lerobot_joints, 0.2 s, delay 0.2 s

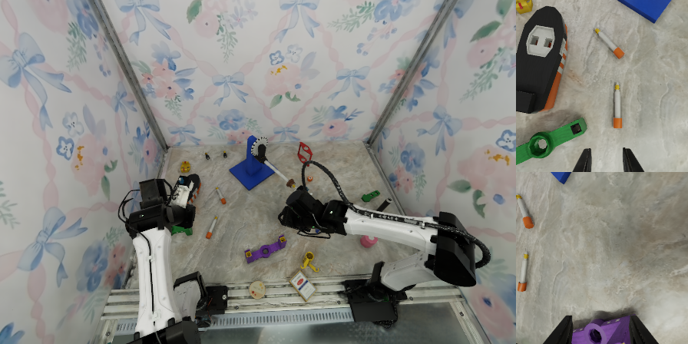R joints 56 83 56 -29 9 65, 228 -11 133, 43 38 -82, -10 -88 -46, 43. L joints 17 53 57 -63 17 26, 228 324 213, 54 -14 -83, -24 -97 1, 24. Camera -123 113 859, 62 -3 -78, -5 -100 1
{"right_j1.pos": 56.0, "right_j2.pos": 83.4, "right_j3.pos": 56.5, "right_j4.pos": -29.1, "right_j5.pos": 8.9, "right_j6.pos": 65.1, "right_grip.pos": 46, "left_j1.pos": 17.3, "left_j2.pos": 53.5, "left_j3.pos": 56.7, "left_j4.pos": -63.2, "left_j5.pos": 17.0, "left_j6.pos": 25.7, "left_grip.pos": 25}

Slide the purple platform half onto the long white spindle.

{"right_j1.pos": 58.4, "right_j2.pos": 94.0, "right_j3.pos": 73.3, "right_j4.pos": -52.9, "right_j5.pos": 5.2, "right_j6.pos": 53.3, "right_grip.pos": 48, "left_j1.pos": 17.3, "left_j2.pos": 53.5, "left_j3.pos": 56.7, "left_j4.pos": -63.2, "left_j5.pos": 17.0, "left_j6.pos": 25.7, "left_grip.pos": 25}
